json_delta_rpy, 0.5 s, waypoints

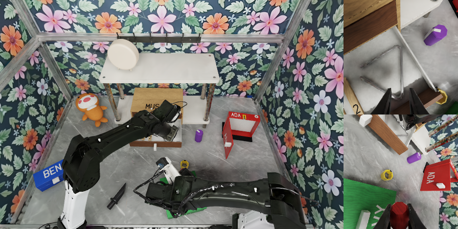R 189 -94 162, 79 -14 -60, 34 -72 61, 23. L 391 -45 140, 44 -29 -85, -55 -84 0, 27. Camera -130 -44 883, 64 -1 -76, 0 -100 1

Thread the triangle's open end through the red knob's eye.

{"right": {"position": {"x": -6.3, "y": 46.4, "z": 37.8}, "rotation": {"roll": -14.6, "pitch": -9.5, "yaw": 23.6}, "grip": 0.14}, "left": {"position": {"x": -0.7, "y": 1.4, "z": -6.8}, "rotation": {"roll": 0.7, "pitch": 1.4, "yaw": -0.4}, "grip": 0.27}}
